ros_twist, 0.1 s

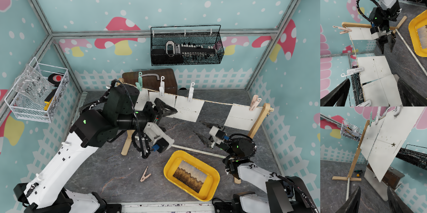R 281 -134 268, 52 83 18, 74 -55 38, 48. L 211 4 434, 28 -83 -48, -29 40 -87, 85. Camera -112 34 930, 61 -1 -79, -1 -100 0

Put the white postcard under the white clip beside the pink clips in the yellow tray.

right_twist: {linear: {x: 0.089, y: 0.073, z: 0.029}, angular: {x: -0.08, y: 0.06, z: 0.08}}
right_gripper: {position: 0.046}
left_twist: {linear: {x: 0.129, y: -0.090, z: 0.070}, angular: {x: -0.44, y: 0.58, z: 0.04}}
left_gripper: {position: 0.086}
